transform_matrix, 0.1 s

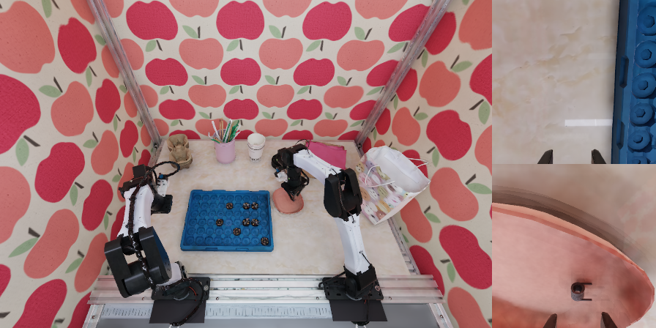R 361 -145 41, -21 -16 -97, 60 -80 0, 28. L 258 395 113, 24 0 -97, -2 -100 0, 26. Camera -128 80 875, 63 0 -78, 0 -100 0
right matrix: 0.771 0.602 -0.208 0.361 0.581 -0.798 -0.157 -0.145 -0.261 0.001 -0.965 0.041; gripper: 0.028
left matrix: 0.972 -0.017 0.236 0.258 -0.017 -1.000 -0.004 0.395 0.236 0.000 -0.972 0.113; gripper: 0.026

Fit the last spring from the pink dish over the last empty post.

right matrix: 0.769 0.606 -0.202 0.361 0.587 -0.795 -0.153 -0.147 -0.253 -0.001 -0.967 0.030
